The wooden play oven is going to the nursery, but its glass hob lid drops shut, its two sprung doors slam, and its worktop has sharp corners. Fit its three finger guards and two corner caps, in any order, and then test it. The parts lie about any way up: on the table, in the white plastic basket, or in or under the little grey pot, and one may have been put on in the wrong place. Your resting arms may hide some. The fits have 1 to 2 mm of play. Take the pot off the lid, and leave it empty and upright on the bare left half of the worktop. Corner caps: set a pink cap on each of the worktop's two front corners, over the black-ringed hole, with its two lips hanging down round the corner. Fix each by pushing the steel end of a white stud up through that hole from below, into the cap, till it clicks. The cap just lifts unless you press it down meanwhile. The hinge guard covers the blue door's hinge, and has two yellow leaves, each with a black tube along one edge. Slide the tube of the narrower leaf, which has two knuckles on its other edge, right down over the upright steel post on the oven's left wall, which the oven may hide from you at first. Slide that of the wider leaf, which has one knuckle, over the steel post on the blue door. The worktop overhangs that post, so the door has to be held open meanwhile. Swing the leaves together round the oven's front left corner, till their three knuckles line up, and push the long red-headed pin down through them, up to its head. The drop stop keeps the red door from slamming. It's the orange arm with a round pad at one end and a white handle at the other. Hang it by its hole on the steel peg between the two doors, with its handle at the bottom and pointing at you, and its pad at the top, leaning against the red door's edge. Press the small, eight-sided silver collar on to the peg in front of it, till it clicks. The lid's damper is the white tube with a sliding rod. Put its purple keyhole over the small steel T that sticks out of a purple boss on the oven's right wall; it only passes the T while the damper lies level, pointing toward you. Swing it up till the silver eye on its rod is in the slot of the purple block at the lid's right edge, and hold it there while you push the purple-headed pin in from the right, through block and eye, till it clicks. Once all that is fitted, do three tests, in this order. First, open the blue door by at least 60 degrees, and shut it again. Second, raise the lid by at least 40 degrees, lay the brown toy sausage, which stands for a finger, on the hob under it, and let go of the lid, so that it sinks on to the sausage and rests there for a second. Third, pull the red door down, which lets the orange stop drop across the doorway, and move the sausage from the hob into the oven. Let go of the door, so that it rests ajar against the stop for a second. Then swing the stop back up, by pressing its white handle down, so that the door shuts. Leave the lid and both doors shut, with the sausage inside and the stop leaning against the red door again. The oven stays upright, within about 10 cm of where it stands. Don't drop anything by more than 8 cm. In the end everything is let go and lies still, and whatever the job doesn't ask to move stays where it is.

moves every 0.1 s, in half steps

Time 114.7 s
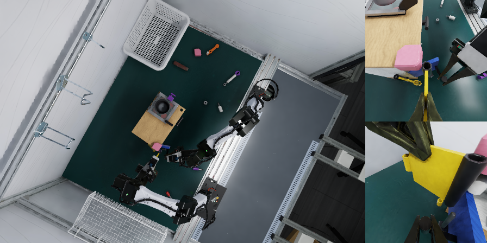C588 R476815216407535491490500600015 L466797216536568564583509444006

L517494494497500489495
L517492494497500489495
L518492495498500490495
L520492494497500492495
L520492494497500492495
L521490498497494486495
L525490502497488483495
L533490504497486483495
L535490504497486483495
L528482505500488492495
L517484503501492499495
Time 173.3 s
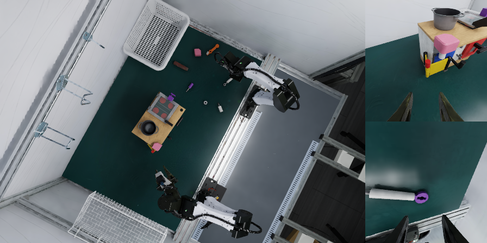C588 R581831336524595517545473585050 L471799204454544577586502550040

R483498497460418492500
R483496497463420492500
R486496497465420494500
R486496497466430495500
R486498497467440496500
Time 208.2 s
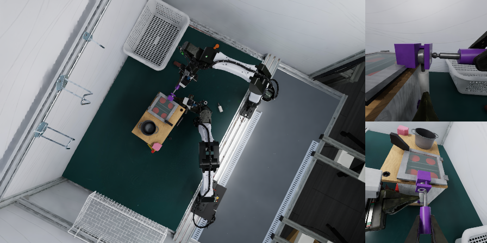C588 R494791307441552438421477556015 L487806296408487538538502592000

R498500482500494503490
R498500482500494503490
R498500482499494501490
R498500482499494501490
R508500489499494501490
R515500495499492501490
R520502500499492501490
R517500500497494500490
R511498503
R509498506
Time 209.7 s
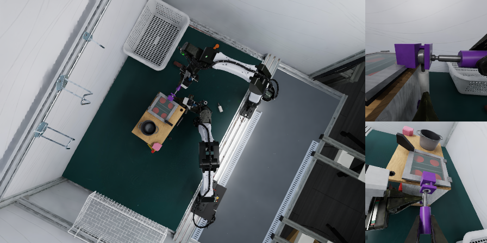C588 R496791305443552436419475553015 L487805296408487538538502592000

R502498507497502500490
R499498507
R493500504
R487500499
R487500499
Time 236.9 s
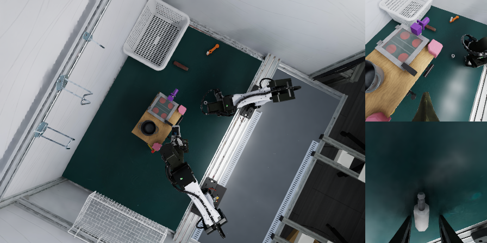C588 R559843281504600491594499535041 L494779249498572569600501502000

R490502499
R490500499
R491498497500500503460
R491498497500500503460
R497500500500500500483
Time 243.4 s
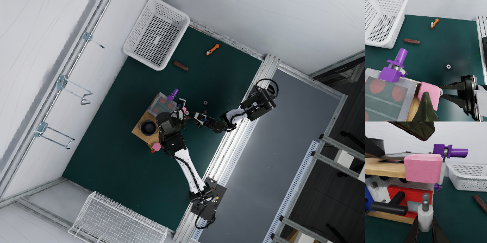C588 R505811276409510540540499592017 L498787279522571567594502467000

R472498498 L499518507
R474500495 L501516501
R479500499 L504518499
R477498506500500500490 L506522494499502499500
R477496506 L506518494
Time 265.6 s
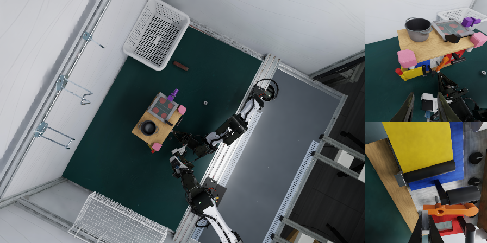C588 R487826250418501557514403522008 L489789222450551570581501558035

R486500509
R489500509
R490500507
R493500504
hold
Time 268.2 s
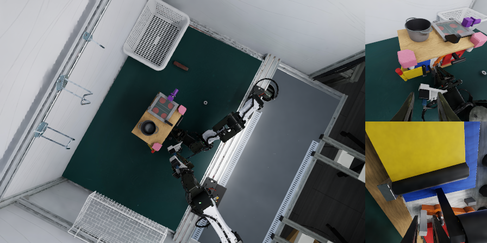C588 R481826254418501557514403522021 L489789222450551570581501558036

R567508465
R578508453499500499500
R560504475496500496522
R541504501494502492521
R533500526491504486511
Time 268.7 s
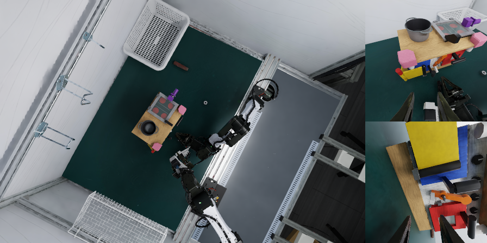C588 R491830247416505553508403522043 L489789222450551570581501558036

R535502539490504482500
R540500545487504479500
R539498546485502478500
R545504554484502471500
R552510559482500466500
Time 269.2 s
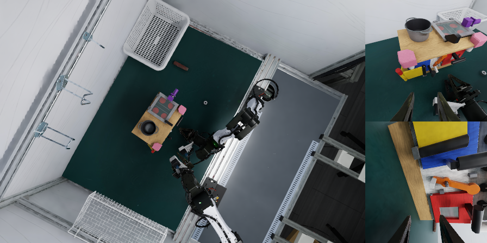C588 R497831254417521552495405530043 L489789222450551570581501558036

R568518571479498455500
R579522579476496447500
R601524594471496433500
R613524604465494424500
R628522610462492419500
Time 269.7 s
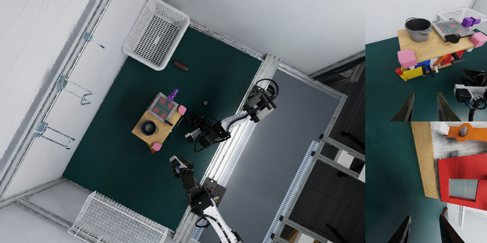C588 R510831271429555544465418545043 L489789222450551570581501558036

R638524611460490417500
R637524600458494417500
R637524588456496419500
R620522560453506422500
R605514535451516427500
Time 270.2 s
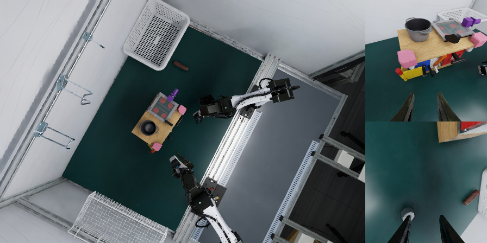C588 R529832293463589527442455568043 L489789222450551570581501558036

R572500503449526437500
R558498486449532440500
R546500478455534446500
R539498477460532453500
R531496483473524465500
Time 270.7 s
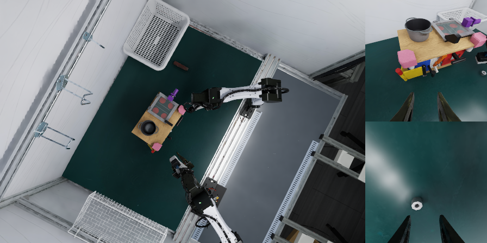C588 R531831294492599506449490586043 L489789222450551570581501558036

R521496490481518476500
R523496494490510485500
R523494494494506489500
R523494497496504490500
R521494495497504492500
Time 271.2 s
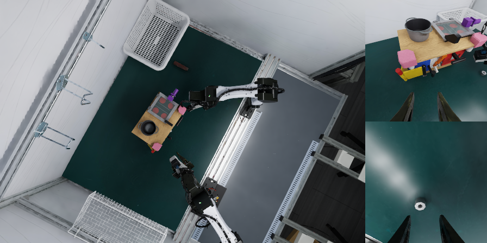C588 R531831293497600502453497588043 L489789222450551570581501558036

R520494497497502492500
R518494498498502493500
R516494498497502494500
R510496498
R506496500
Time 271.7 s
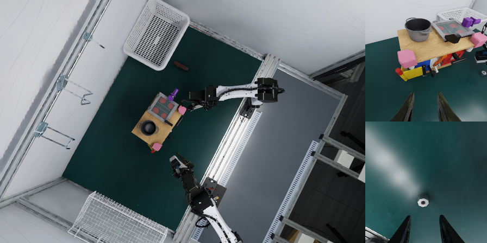C588 R533831293501600500454500589043 L489789222450551570581501558036

R501496499
R500496500
R497496500
R497496500
R497496500
R497496500
R497496500
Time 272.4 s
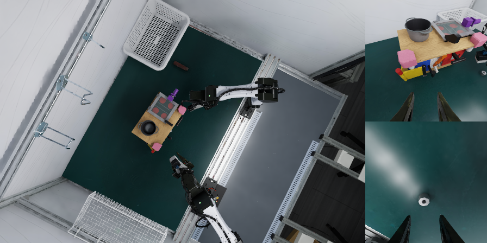C588 R533831293501600500454500589043 L489789222450551570581501558036

hold
hold
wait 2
R500502500500480500500
R501504499500458500500
R504508499500450500500
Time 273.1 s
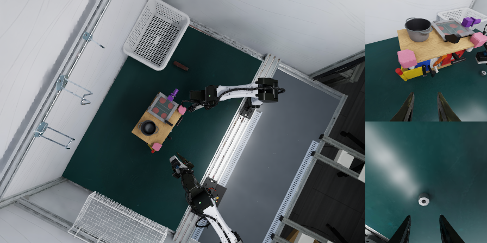C588 R533831293501600500447500585043 L489789222450551570581501558036

R506510497500450500500
R507510498499468499500
R507510498499484499500
R506510500499492499500
R501510499499496501500
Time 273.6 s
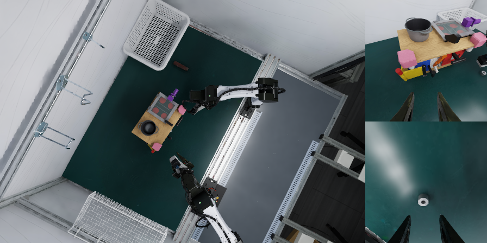C588 R533831293500600500435500576043 L489789222450551570581501558036

R499526499
R497540497500496503500
R501554499
R504562499
R507566498
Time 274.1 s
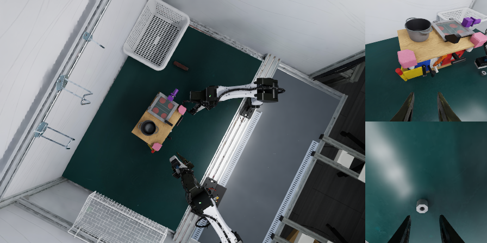C588 R532835293497600500435498576043 L489789222450551570581501558036

R510570498500496494500
R516554498500496492500
R516538498498496490500
R516526498500496492500
R516524498500496492500
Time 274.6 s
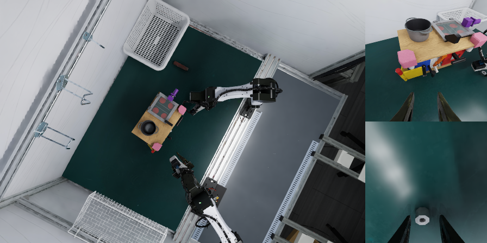C588 R533840293498600500435499576043 L489789222450551570581501558036

R516524498500496492500
R516524498500496492500
R516524498500496492500
R516520498500498492500
R510512498
R504504499
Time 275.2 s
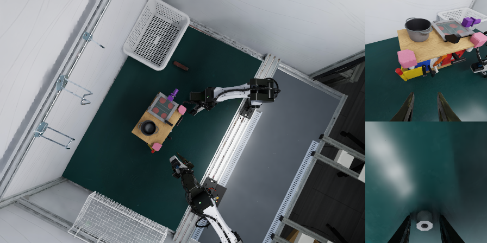C588 R534843293501600500435501576043 L489789222450551570581501558036

R504502499500498500460
R501502499500500500460
R501500499500500500479
R501500499500500500480
R501500501500500500480
hold
R501466501
R501430499
R501432499
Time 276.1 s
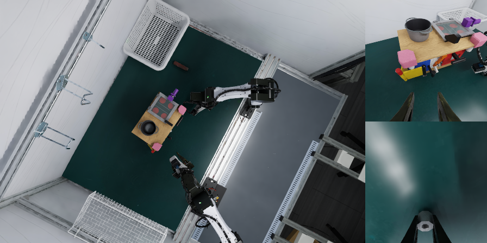C588 R535842293503600500434502575021 L489789222450551570581501558036

R494442500
R500466500
R503480500
R497480500
R494480500
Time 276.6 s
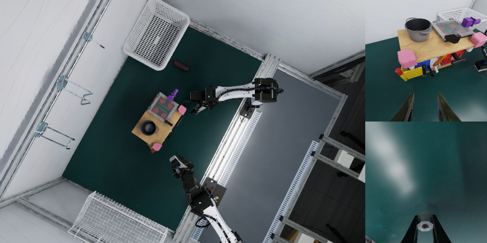C588 R535836293503600500434502575021 L489789222450551570581501558036

R492482500
R493486499
R494492500
hold
hold
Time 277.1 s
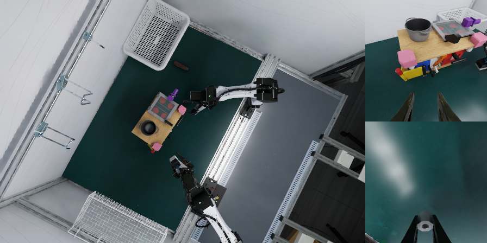C588 R534835293501600500434501575021 L489789222450551570581501558036

hold
R494496486507512515490
R491492472516522532490
R481486451514534552490
R468484441510544565490
R444482449500552572490
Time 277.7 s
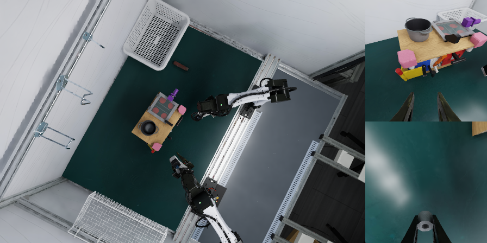C588 R535832284483599504441487579021 L489789222450551570581501558036

R427478455496556576490
R417474462490558579490
R414468462487558582490
R415462465483558584490
R413456466482558585490
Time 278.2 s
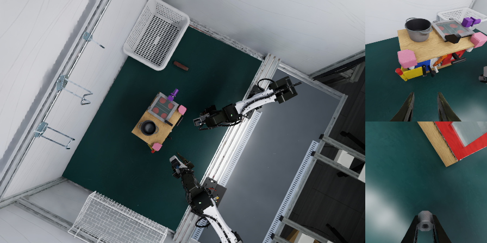C588 R526829272444582509474472592021 L489789222450551570581501558036

R415452467480560587490
R417452470480560587490
R426458473479558585490
R432456476479558585490
R437452476477558587490
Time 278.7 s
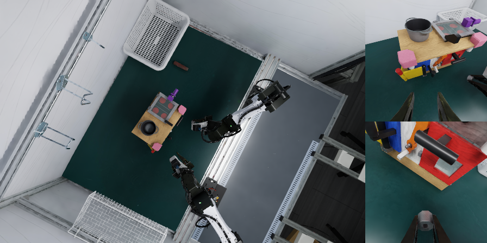C588 R514826263419555522509475596021 L489789222450551570581501558036

R443450476477558587490
R442444474475556587490
R440436470473554588490
R444440474473550582490
R454448478473546574490
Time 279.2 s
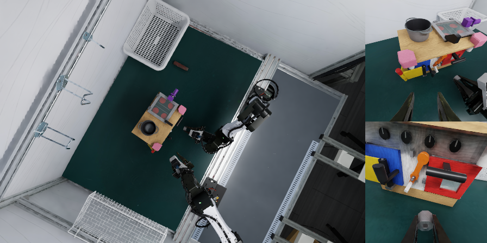C588 R502823254411522539538492592021 L489789222450551570581501558036

R462458488474540564490
R466468492476534557490
R458480501475528549490
R451488508474526541490
R454492516475522532490
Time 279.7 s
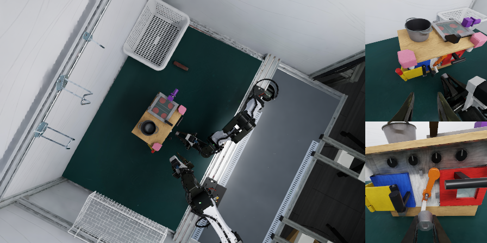C588 R491820248413503549549515586021 L489789222450551570581501558036

R458498526479520524490
R479506527486516514490
R495516523492512509490
R507518518496508504490
R509518517496508504490
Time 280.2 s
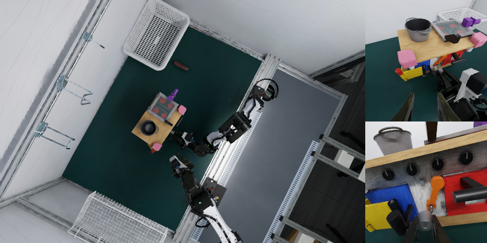C588 R486818250415500553551523583021 L489789222450551570581501558036

R509518517496508504490
R509520517496508504490
R507518515497508503490
R506510511
R503502508
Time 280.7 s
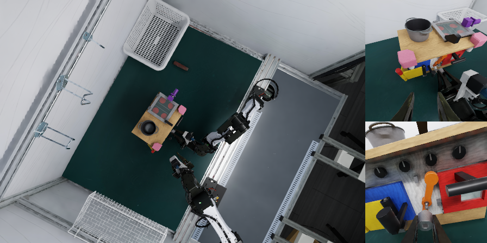C588 R487820251417500555554525581021 L489789222450551570581501558036

R501500504
hold
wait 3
R493504504
R487504507500502500490
R487504507
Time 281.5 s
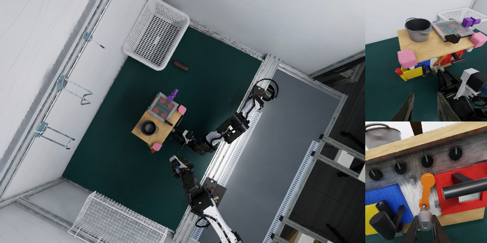C588 R487821253418500557555526579021 L489789222450551570581501558036

R490502502
R491494494
R493492490
R493492490
R493492490
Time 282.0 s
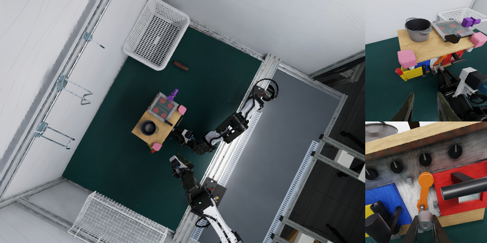C588 R486821254418500558556526579021 L489789222450551570581501558036

R494496492
R491498497
R487502502
R487502504
R486502509
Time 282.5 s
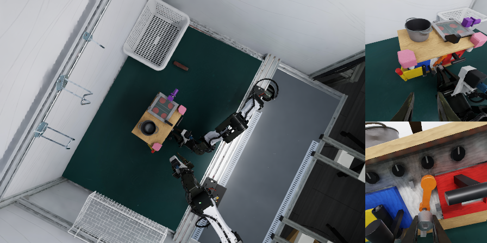C588 R485820254419499558556527578021 L489789222450551570581501558036

R485504510
R485504510
R485504510
R486504509
R486504509
R486504509
R486502509
R486504509
R486502509
R486504509
R486502509
R486502509
R486502509
R486504509
R486502509
R496504504
R504504499
R510504496
R507504496
R507504496
R507504496
R507504496
R507504496
R507504496
R506504497
R504502499
R503500497
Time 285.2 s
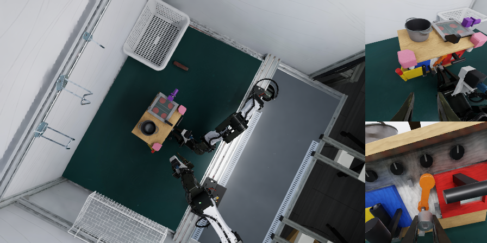C588 R485821254419500558556526579021 L489789222450551570581501558036

R501500496
R496500499
R490500502
R489500503
R486500506
R483498509
R483498509
R485498510
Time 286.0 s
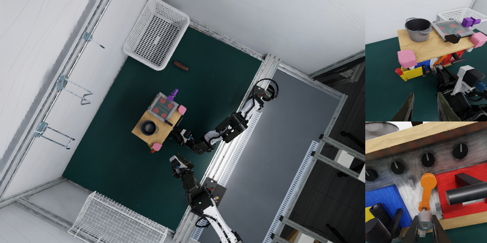C588 R485821254418500557555525580021 L489789222450551570581501558036

R487498507
R489498509
R489498509
R490498507
R496498504
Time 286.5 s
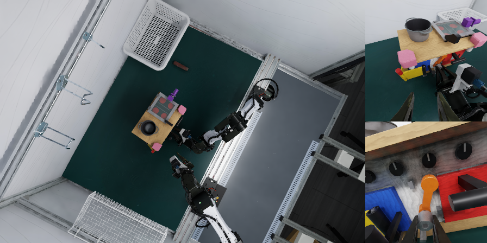C588 R483821255418500557555526579021 L489789222450551570581501558036

R499498501
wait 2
R494498503
R490498507
R485498510
R483500514
R489500512
